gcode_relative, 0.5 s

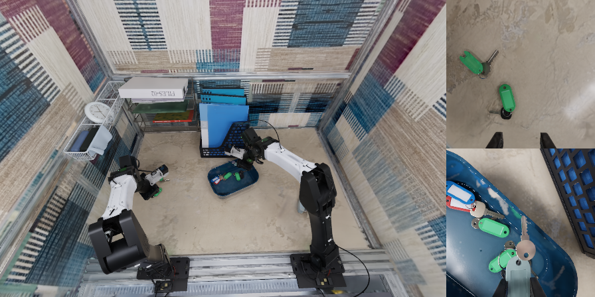R 424 -23 105, 24 38 -90, 91 -40 8, 20. L 298 371 112, 32 -16 -93, -73 -67 -14, 34. Camera -96 68 892, 62 -1 -78, -3 -100 -1

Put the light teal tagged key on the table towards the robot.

T1 G91 G1 X0.1 Y-0.1 Z0.7 A0.1 B-0.2 C0.0 S0.0
T2 G91 G1 X0.0 Y0.3 Z-0.1
